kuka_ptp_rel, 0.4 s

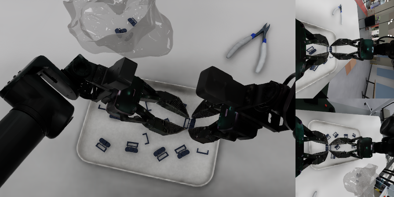R joints -47 -45 69 -107 -34 46 26, 417 -42 50, 15 56 -82, 97 -26 0, 27. L joints -43 22 -58 -52 16 -16 -70, 424 -16 43, -22 -84 -50, -97 25 0, 24. Camera 152 -6 852, 37 8 -92, 3 -100 -7

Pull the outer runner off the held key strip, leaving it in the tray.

R: PTP_REL {A1 -0.02, A2 0.04, A3 -0.08, A4 -0.12, A5 -0.13, A6 -0.03, A7 -0.08}
R: GRIP(16.5)
L: PTP_REL {A1 -0.31, A2 0.19, A3 0.28, A4 1.70, A5 0.41, A6 -1.66, A7 -1.14}
L: GRIP(13.4)
